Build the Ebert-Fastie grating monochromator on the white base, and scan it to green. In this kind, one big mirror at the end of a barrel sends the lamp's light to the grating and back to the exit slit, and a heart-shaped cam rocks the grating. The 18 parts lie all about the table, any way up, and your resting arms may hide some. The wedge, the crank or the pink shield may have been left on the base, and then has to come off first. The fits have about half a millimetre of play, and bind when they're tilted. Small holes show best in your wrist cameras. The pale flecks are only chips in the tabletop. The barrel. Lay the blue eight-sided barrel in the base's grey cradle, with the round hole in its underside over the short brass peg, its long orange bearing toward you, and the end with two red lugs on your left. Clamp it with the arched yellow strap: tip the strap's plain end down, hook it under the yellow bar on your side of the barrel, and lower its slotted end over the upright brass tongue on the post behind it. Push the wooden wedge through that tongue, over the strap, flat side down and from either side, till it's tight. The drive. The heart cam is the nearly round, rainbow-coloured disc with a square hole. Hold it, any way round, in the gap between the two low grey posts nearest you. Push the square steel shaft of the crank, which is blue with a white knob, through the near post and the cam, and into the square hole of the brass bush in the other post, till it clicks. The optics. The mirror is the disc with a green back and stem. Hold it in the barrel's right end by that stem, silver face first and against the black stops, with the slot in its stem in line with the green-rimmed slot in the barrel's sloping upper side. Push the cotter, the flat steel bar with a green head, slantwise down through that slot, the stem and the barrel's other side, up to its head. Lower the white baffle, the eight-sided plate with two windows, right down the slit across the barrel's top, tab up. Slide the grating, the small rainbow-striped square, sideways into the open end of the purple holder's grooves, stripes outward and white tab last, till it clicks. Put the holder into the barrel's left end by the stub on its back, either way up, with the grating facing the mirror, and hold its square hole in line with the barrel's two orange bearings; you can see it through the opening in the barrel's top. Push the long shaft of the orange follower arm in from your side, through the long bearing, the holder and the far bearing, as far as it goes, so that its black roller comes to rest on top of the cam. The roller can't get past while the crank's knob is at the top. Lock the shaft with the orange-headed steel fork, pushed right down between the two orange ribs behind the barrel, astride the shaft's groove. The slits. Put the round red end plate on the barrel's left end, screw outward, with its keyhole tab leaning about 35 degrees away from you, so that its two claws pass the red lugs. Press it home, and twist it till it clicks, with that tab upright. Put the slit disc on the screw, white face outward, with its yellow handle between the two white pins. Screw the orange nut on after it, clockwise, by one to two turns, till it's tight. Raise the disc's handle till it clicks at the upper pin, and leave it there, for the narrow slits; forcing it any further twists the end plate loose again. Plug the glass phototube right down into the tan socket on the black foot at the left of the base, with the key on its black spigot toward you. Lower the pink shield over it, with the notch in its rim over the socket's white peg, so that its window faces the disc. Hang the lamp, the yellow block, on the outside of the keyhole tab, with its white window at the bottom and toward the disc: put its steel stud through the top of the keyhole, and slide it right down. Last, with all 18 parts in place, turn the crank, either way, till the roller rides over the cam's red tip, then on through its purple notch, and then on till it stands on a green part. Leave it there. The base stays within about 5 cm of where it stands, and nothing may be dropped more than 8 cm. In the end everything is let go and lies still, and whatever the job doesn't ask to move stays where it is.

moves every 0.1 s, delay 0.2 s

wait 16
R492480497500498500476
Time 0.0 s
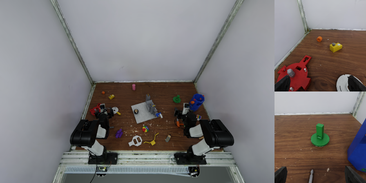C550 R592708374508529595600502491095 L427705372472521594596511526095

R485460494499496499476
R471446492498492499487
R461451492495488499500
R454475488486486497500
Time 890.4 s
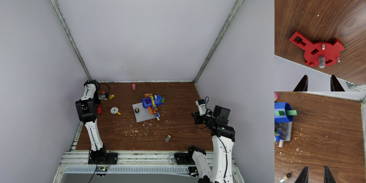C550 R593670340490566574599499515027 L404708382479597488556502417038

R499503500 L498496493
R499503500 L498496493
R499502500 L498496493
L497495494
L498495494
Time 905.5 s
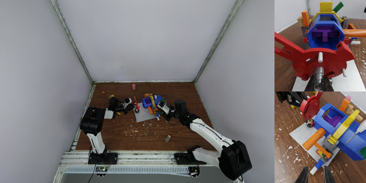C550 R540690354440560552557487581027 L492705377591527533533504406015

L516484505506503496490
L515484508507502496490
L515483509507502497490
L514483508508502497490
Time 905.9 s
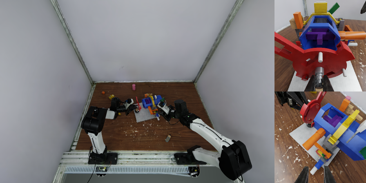C550 R540690354440560552557487581027 L495705376592526530531503405015

L511482507507502497490
L509483506507501497490
L508484505507501497490
L508484505507502497490
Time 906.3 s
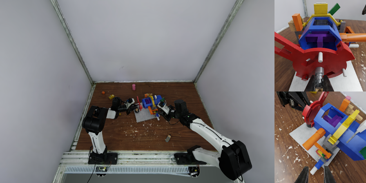C550 R540690354440560552557487581027 L497705376592526530531504405015

L508484504507502496490
L508484504507502496490
L508484504507502496490
L507485503506502497490
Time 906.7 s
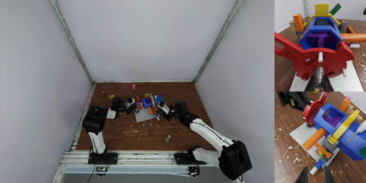C550 R540690354440560552557487581027 L497705377591526531531504405015

L507485503506503497490
L507486503506503497490
L508485503506503497490
L507485503506503497490
L507485503506503497490
L507485503506503497490
L507485503506503497490
L507485503506503497490
L507487502506503497490
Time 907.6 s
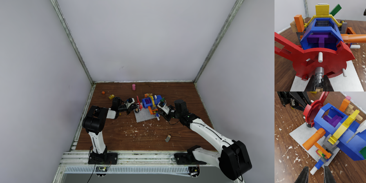C550 R540690354440560552557487581027 L497705377591525532531505405015

L506490500504502498490
L504494499502502498490
L502496499
L501497500
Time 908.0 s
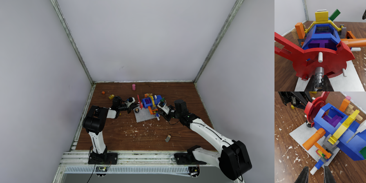C550 R540690354440560552557487581027 L499702378592523531530508405015

L501497500
L501497500
L501497500
L501497500
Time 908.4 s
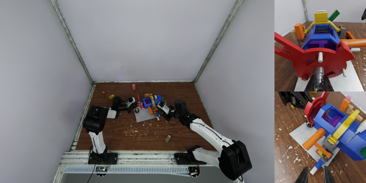C550 R540690354440560552557487581027 L499702378593522531530508405015

L501497500
L501497500
L501497500
L501497500
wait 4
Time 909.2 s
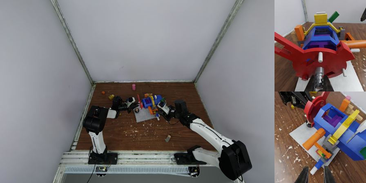C550 R540690354440560552557487581027 L499701378593521530529508405015

L503500500
L505500501501499500490
L507500501
L508500502
L504501504
L501501505501497501490
L499501505501497501490
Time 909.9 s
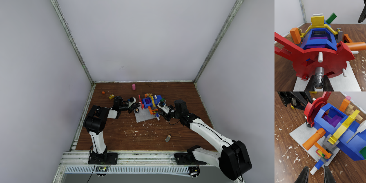C550 R540690354440560552557487581027 L502701377594520529528509404015

L498501504500497501490
L499501504500497501490
L499501504500497501490
L499501504
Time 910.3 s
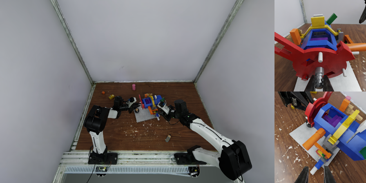C550 R540690354440560552557487581027 L502701377593520529528509404015

L499501503
L499501503
L499501502
L499501502
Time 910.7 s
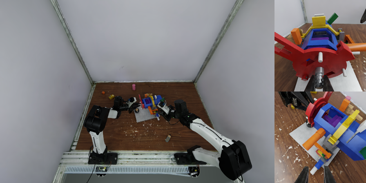C550 R540690354440560552557487581027 L502701378593521530529509405015

L499501502
hold
hold
hold
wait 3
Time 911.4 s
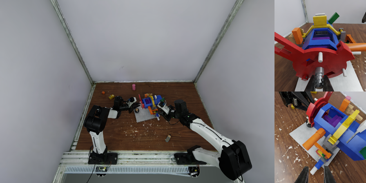C550 R540690354440560552557487581027 L502701378593521531530509405015

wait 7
L502500500
L504500500
L505500501
L505500502
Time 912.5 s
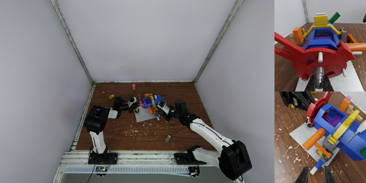C550 R540690354440560552557487581026 L502701378592521532530509405015

L505500503
L505499504
L504500503
L503501502
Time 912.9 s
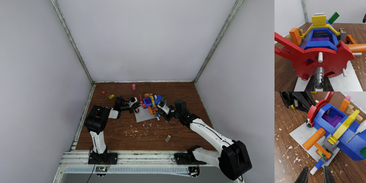C550 R540690354440560552557487581026 L504701378593521531530509405015

L502503501
L502504500
L502504501
L502503500
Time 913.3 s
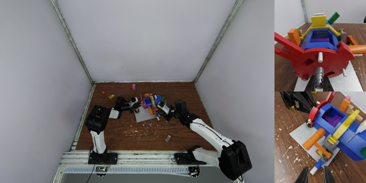C550 R540690354440560552557487581026 L505702378593521531530510405015

L502503500
L502502500
L502502500
L502502500
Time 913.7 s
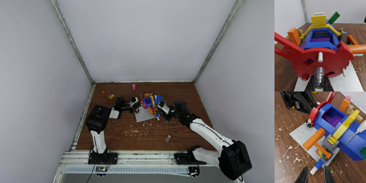C550 R540690354440560552557487581026 L505702379593521531530509405015

L502502500
L502502500
L502502500
L502502500
L502502500
L502502499
L502501499
L502502499
L502502499
L502501500500501502490
L502500501499502504490
L504499501499502505490
L505499502499502505490
L504499501499501504490
L504500501499500503490
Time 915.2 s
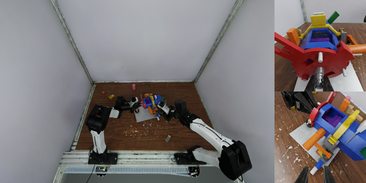C550 R540690354440560552557487581026 L505702379593522530528509405015

L503500500499500503490
L503500500
L503500500
L503500500
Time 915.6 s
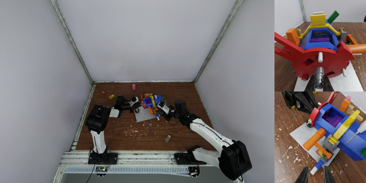C550 R540690354440560552557487581026 L505702379593523529527509404015

L503500500
L503500500
L503500500
L503500500
L503500500
L503500500
L503500500
L504500501506500504490
L504499501512500506490
L504499501518499507490
L504499502522499508490
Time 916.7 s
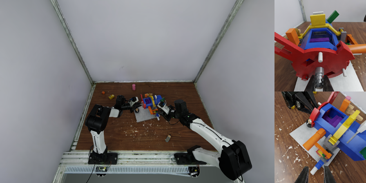C550 R540690354440560552557487581026 L505702379593523529527510404015

L503499501525498509490
L503499501526498509490
L502499501526498509490
L502499501526499509490
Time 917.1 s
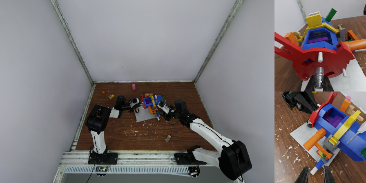C550 R540690354440560552557487581026 L506702380592523532526527407015

L501499500526499509490
L500499500526499508490
L500499500526498508490
L499499499525499508490
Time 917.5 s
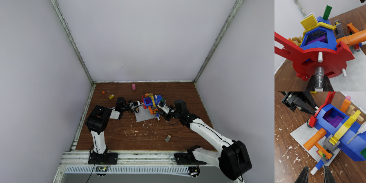C550 R540690354440560552557487581026 L506702380590521538524548416015

L499499499525499508490
L499499500525500508490
L499499500519500506490
L499499500513500504490
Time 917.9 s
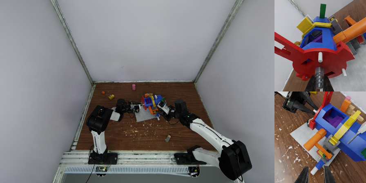C550 R540690354440560552557487581026 L506701380589518543521567429015

L499500499509500503490
L499500499509500503490
L499500499509500503490
L499500499508500503490
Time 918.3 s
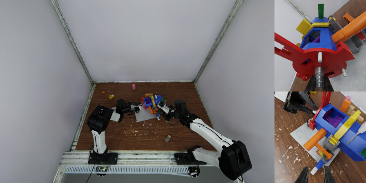C550 R540690354440560552557487581026 L506701380588516544520572433015

L499500499508500503490
L499500499508500503490
L499500499508500503514
L499500499508500503510
L499500499506500503508
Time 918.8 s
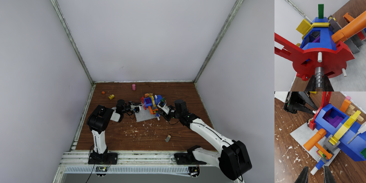C550 R540690354440560552557487581026 L506701380588516544520573434015

L496504499502500503500
L494506500
L494506499
L495506499
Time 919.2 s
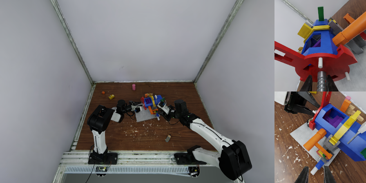C550 R540690354440560552557487581026 L507700380588513545519578440025

L494506500
L494507500
L495506499
L495506499
L494507499
L494507500
L495506499
L495506499
L494506499
L494506499
L495506499
L495506499
L486505495
L477504491
L470502486
L466496484
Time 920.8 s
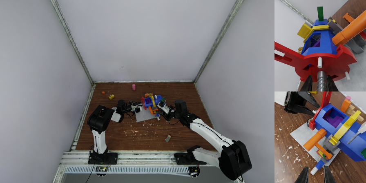C550 R540690354440560552557487581026 L506700380588514545518578440025

L462485489500499500500
L459481493499498501500
L458481496498497501500
L452478497495495501500
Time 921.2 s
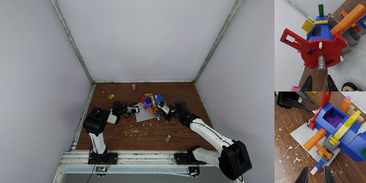C550 R540690354440560552557487581026 L497698378587514548520578441025

L447477496491493500500
L443472494488492499500
L444468491486492497500
L449465488483492494500
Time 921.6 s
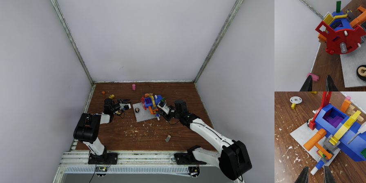C550 R540690354440560552557487581026 L481686380582511556526579445025

L453461487480492490500
L459458483477491487500
L464457480475491484500
L472458478473491481500
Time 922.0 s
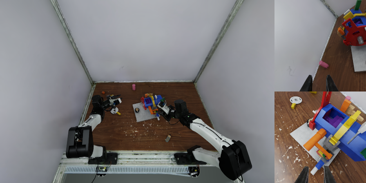C550 R540690354440560552557487581026 L464670380575511565537575445025

L477461477472492479500
L483466477471492478500
L486469477470492478500
L490472476470492477500
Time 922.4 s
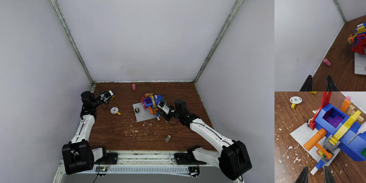C550 R540690354440560552557487581026 L455652376569510571553560440025

L492474477471492477500
L494478478471491477500
L495480479472491477500
L496483481472490478500
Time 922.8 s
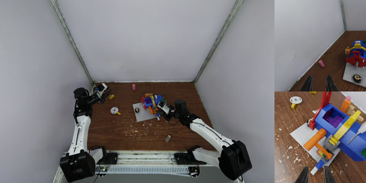C550 R540690354440560552557487581026 L453639371566512574567535434025

L497485481472490478500
L498487482473490478500
L499490482473490478500
L502492483473490479500
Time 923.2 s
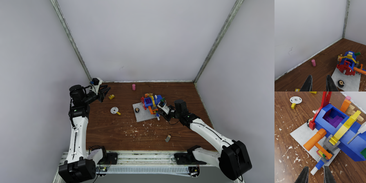C550 R540690354440560552557487581026 L453631368563515577576508436025

L503493484474490479500
L502495485474490480500
L501499486474489480500
L501502488473489481500
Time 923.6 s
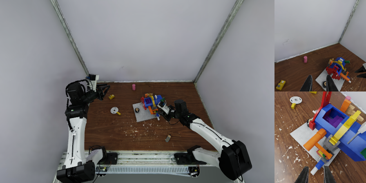C550 R540690354440560552557487581026 L455625365560519578580480444025

L502506491473489481500
L501509493472488482500
L501513494472487483500
L500514494472487484500
